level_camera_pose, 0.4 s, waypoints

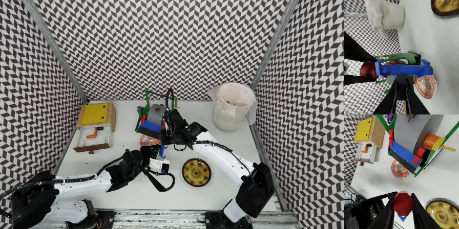R -43 676 412, -44 80 41, 89 32 32, 31. L -81 726 385, 51 34 79, -18 94 -29, 16. Camera 887, -1 78 63, 100 1 0
R489669353456580541589532532031 L480681346551534579482594471016

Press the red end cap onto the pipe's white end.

R490668355457580542589531533000 L479684346550538578478593469000
